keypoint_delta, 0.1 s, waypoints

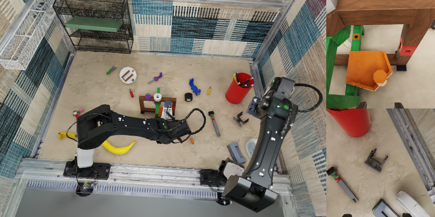R 390 682 382, 25 85 46, 88 0 -47, 46. L 32 859 431, 4 64 77, 100 2 -6, 26. Camera 946, 2 87 49, 100 -2 0

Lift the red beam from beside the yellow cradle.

R500500499504500499496500503 L502497501495499501504499500
